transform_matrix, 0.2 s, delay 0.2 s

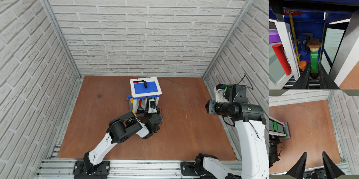R 247 -340 292, 56 -8 -83, -15 -99 0, 40. L 379 -38 122, 99 12 0, 12 -99 4, 19. Camera -121 68 897, 62 0 -78, 1 -100 1
right matrix: 0.817 -0.148 0.558 0.247 -0.122 -0.989 -0.083 -0.340 0.564 -0.001 -0.826 0.292; gripper: 0.040
left matrix: -0.007 0.115 0.993 0.379 0.043 -0.992 0.115 -0.038 0.999 0.044 0.001 0.122; gripper: 0.019

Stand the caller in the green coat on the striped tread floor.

right matrix: 0.816 -0.148 0.559 0.247 -0.122 -0.989 -0.083 -0.340 0.565 -0.001 -0.825 0.293
left matrix: 0.012 0.094 0.995 0.395 -0.001 -0.996 0.094 -0.039 1.000 -0.002 -0.011 0.101; gripper: 0.005
